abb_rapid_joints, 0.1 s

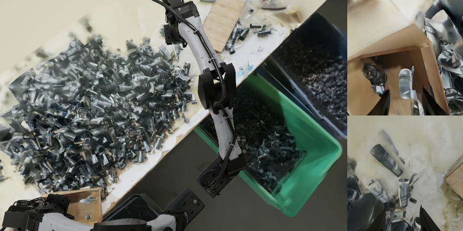R joints -22 139 131 -70 2 14, 481 -327 78, 18 -10 -98, -58 -81 -3, 43. L joints 40 110 81 -49 3 5, 312 386 60, 19 11 -98, 57 -82 2, 42. Camera 135 20 993, 15 -14 -98, -69 -72 0
T_ROB_R: MoveAbsJ [-21.9,138.9,130.6,-70.2,1.9,13.6], vmax, fine, tool0;
T_ROB_R: g_MoveTo 42.6;
T_ROB_L: MoveAbsJ [40.0,110.3,80.7,-48.7,2.9,5.2], vmax, fine, tool0;
T_ROB_L: g_MoveTo 41.9;

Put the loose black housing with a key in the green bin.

T_ROB_R: MoveAbsJ [-21.8,142.4,129.5,-68.4,3.1,12.7], vmax, fine, tool0;
T_ROB_R: g_MoveTo 40.2;
T_ROB_L: MoveAbsJ [39.8,110.5,81.0,-49.0,0.6,5.0], vmax, fine, tool0;
T_ROB_L: g_MoveTo 42.0;
